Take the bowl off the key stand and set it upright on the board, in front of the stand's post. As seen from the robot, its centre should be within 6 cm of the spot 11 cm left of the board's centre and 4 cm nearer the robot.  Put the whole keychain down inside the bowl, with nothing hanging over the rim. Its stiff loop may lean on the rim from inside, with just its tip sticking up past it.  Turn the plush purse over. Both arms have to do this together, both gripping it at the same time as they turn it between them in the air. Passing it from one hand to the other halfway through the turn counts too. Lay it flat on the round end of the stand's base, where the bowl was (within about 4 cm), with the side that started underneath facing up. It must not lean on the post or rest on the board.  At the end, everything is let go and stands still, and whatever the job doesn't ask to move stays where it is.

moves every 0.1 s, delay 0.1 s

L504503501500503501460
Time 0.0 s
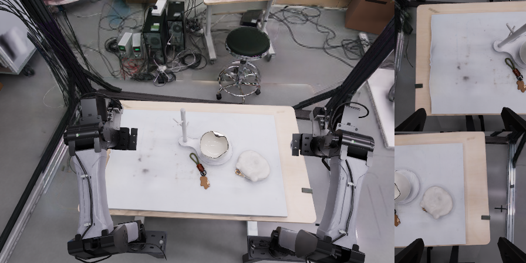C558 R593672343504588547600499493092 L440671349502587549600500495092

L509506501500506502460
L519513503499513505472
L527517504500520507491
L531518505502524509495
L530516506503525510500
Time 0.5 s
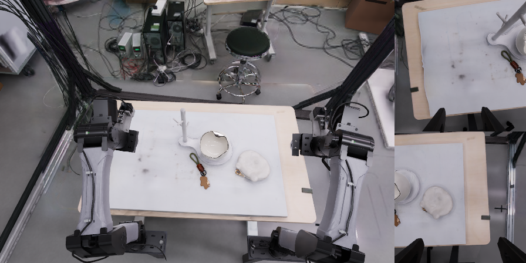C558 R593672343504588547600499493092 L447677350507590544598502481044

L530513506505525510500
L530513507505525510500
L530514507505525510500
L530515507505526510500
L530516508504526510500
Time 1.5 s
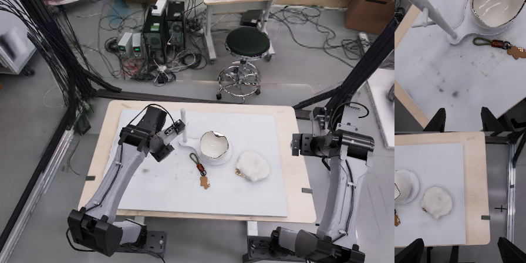C558 R593672343504588547600499493092 L474694352515592536563520425044

L532524509501526510500
L531524508501526510500
L532524508501527510500
L532525507501527510500
L532525507501527510500
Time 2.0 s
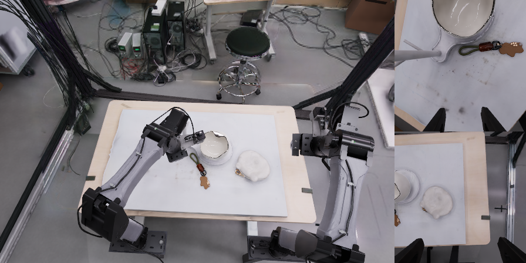C558 R593672343504588547600499493092 L487703354515594531532525409044

L533524507501527510500
L533523508501527510500
L534520509501527509500
L534515511502527508500
L532511511502525507500
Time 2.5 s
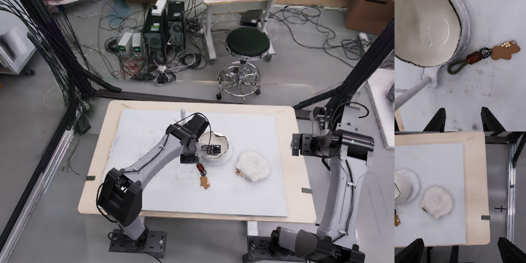C558 R593672343504588547600499493092 L500715355513597523497523403044

L525508508502520506500
L521507506502517505500
L517506505501515505500
L516505505501513504500
L514505505501511504500
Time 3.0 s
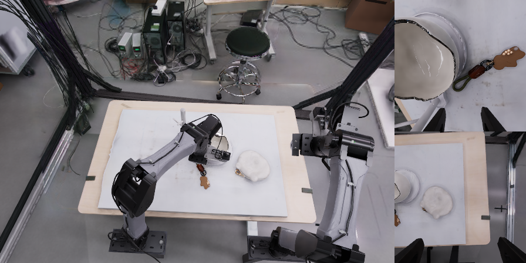C558 R593672343504588547600499493092 L509720356512597521474523406044

L511504503501510503500
L510502503501508503500
L510502503501508503500
L511503503500508503500
L510504502500508503500
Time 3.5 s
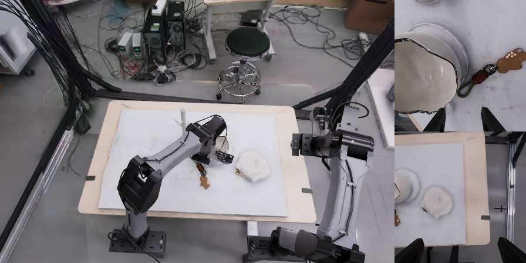C558 R593672343504588547600499493092 L512722357511597520465523409044

L507503501500506502500
L505501500500504502500
L504499501500503501500
L504499501
L504499501
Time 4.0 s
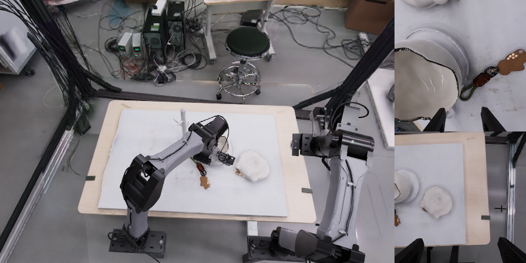C558 R593672343504588547600499493092 L513723357511597520461522411044

L503499501
L502500500
L500501498
hold
hold
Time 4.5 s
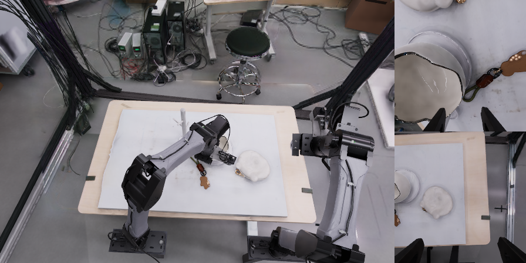C558 R593672343504588547600499493092 L515722358511597520459523412044

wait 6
L500506500
L501511502
L502521504
L503526506
L504528506
L502522505
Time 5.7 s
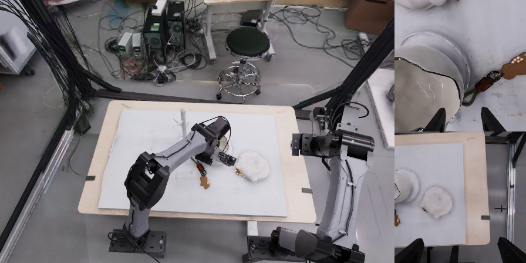C558 R593672343504588547600499493092 L515727358509598518459521411044

L503519506
L502517506
L502518505
L500519504
L500518504
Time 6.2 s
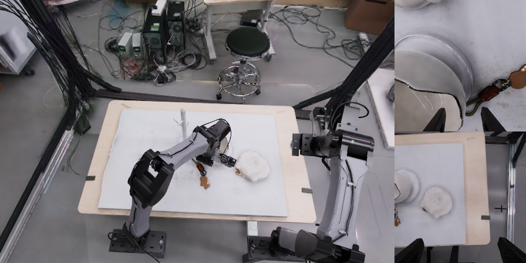C558 R593672343504588547600499493092 L516732360510598519458521411044

L500516504
L500516504
L499515503
L499513502
L498511502
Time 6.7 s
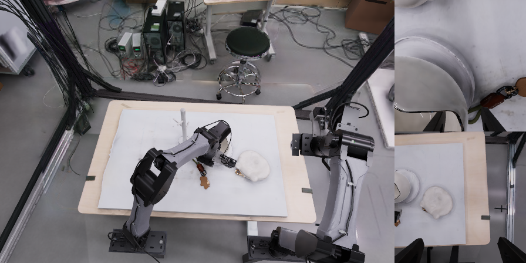C558 R593672343504588547600499493092 L517736361510598519458521412044

L498509502
L497508501
L497508501
L497508501
L498507501
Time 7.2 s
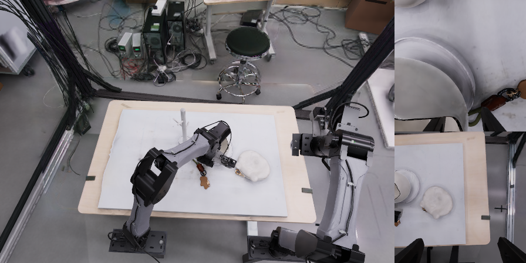C558 R593672343504588547600499493092 L517737361510598519458521412044

L499504501
hold
hold
hold
L499500500500500500460
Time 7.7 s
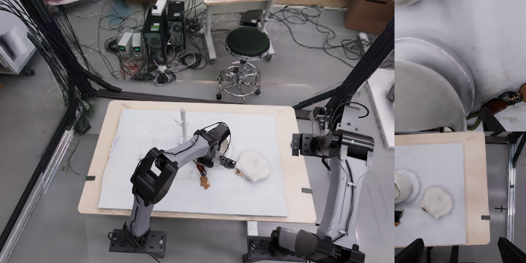C558 R593672343504588547600499493092 L517738361510598520458522412044

L499500500500500501460
L499500500500499501478
L499499499499499500491
L499499499499499500491
L500499499499500500491
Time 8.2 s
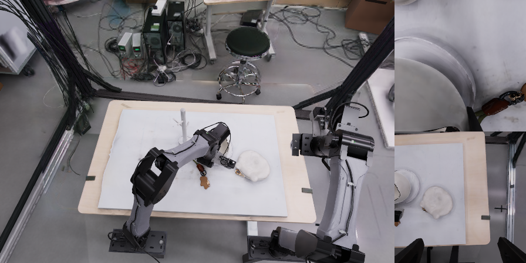C558 R593672343504588547600499493092 L517738361510597520458523412009

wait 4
L500493500
L500486500
L499470499
L498455500501499499491
L488456496502497498491
L478461492504495496491
L476465491506495495491
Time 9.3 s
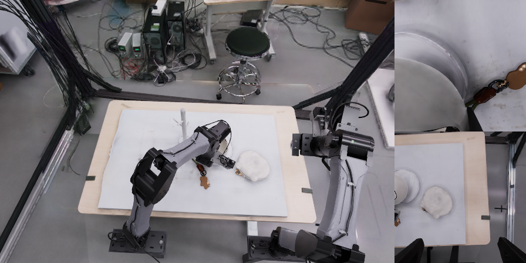C558 R593672343504588547600499493092 L514735359506599515458516411009

L470470487506494495491
L471474487507494495491
L470479487507494495491
L469482491508492494491
L469483496510491493491
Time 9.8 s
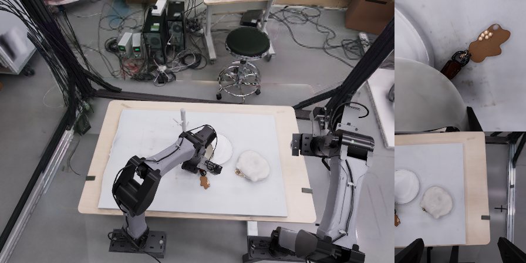C558 R593672343504588547600499493092 L498733349501599511463511408009

L471484500511492493492
L471488504511492493491
L470491508512492493491
L471493510512492493491
L472493508511495494491
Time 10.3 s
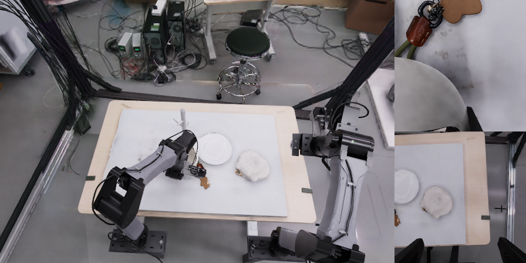C558 R593672343504588547600499493092 L482735344500599512476511404009

L477491508511498494491
L482490508512500494491
L488489509511501494491
L496492512511502494491
L503495514511502495491
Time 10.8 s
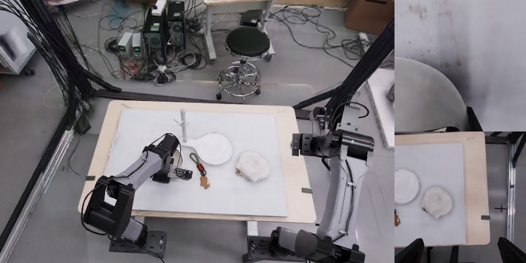C558 R593672343504588547600499493092 L469738342499599512483512402009

L506498515511502495491
L506497515510502495491
L506498515510502495491
L505497513509502496491
L505499511508501496491
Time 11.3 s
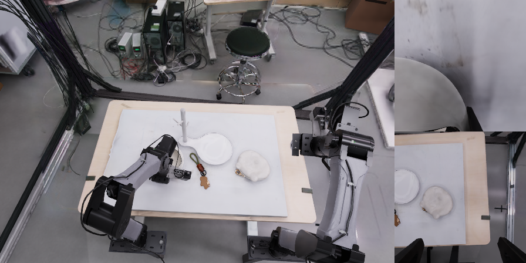C558 R593672343504588547600499493092 L469740343501599516482515403009

L505501510507501496492
L505502509506501497491
L504501507505501497492
L503500506504501497491
L503500505504501498491
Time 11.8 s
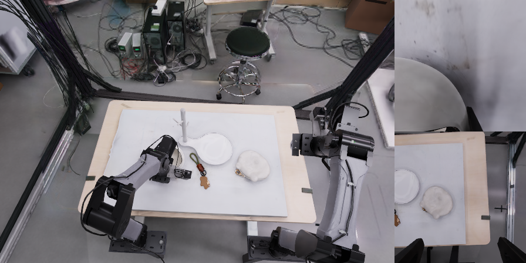C558 R593672343504588547600499493092 L470740345502598519483519403009

L503500505503501498491
L503500504503501498492
L503500504503501498491
L502499503502501498492
L501499502
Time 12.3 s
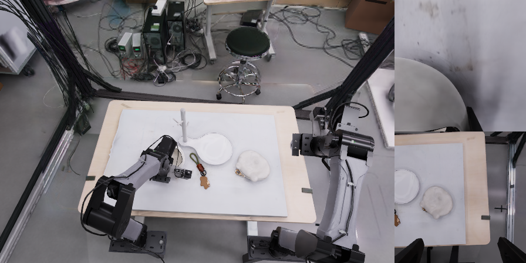C558 R593672343504588547600499493092 L470741346503598521483521404009

hold
hold
hold
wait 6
L501499500501500500540
L501499500501500500540
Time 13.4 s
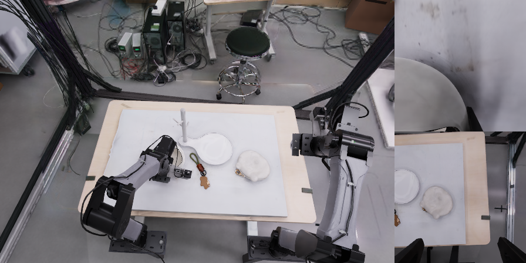C558 R593672343504588547600499493092 L470741346504598521482522404015

L500499499500500500529
L500499497
L499500496
L499500496
L499500496
L499491495
L499483494
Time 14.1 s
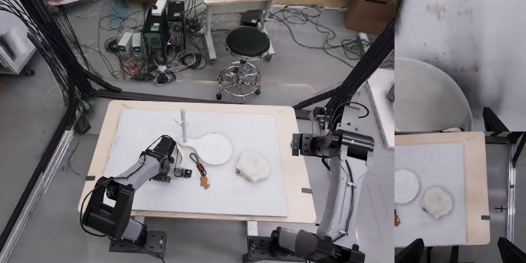C558 R593672343504588547600499493092 L471740347505597523482524404049

L500470491499498500500
L501460490500495499500
L507467492503488496500
L511480492503482494500
L513493491503478493500
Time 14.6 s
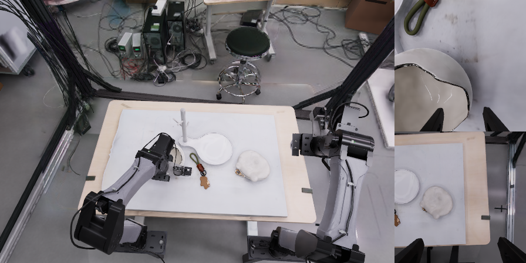C558 R593672343504588547600499493092 L472730345508596528488529405049

L512499493503475493500
L511500494505473493500
L511498499507471492500
L512497503509471492500
L512496506511470491500
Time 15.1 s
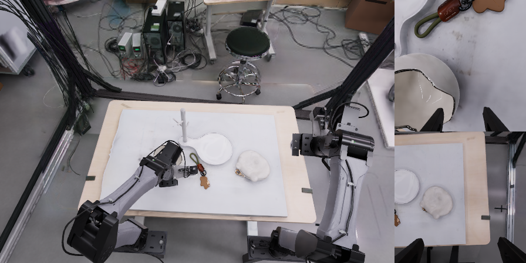C558 R593672343504588547600499493092 L478729339510594532514530406049

L513496508511470491500
L513495509512469491500
L513495511512469490500
L513496511513469490500
L512496512513469490500
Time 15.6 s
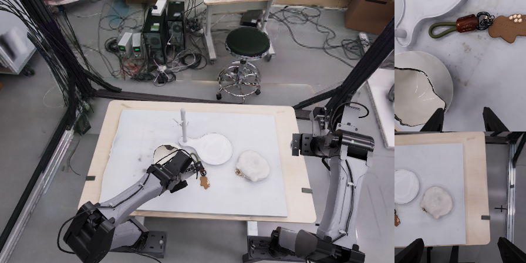C558 R593672343504588547600499493092 L484728338507590542544535417049

L513497512513469490500
L512499513513469490500
L512502514513469491500
L512503514513469491500
L512502515513469491500
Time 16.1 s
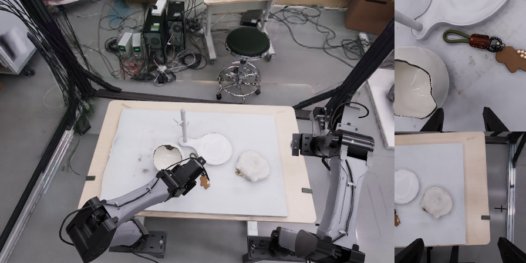C558 R593672343504588547600499493092 L489728338503585552570536439049

L513500516514469490500
L515498518515469489500
L518495521516469488500
L520494522517469488500
L520495522517470488500
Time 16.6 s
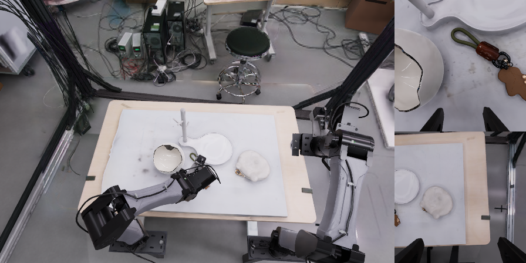C558 R593672343504588547600499493092 L494732338492581558588533467049

L519496520517470489500
L517497519516470489500
L516498517516470490500
L514499516515471491500
L510501513514471493500
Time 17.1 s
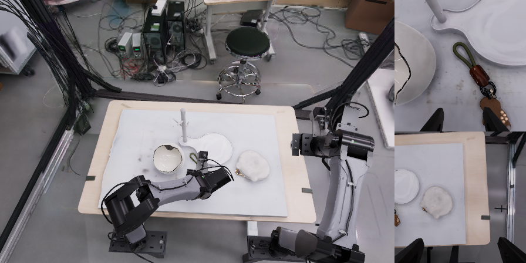C558 R593672343504588547600499493092 L503734343484576563598520501049

L508502511514472495500
L506502510513475496500
L502501508511479498500
L499500507510482500500
L499500506509484501500
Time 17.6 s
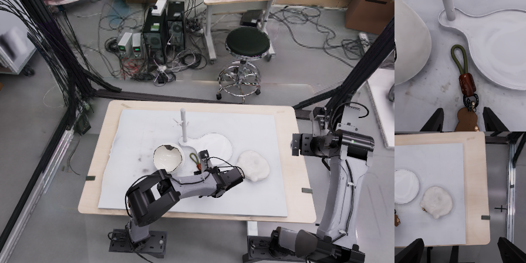C558 R593672343504588547600499493092 L508735345475573564595507531049

L500501506509485502500
L499502505508487503500
L498501505508489504500
L497501504507490505500
L496500504506493506500
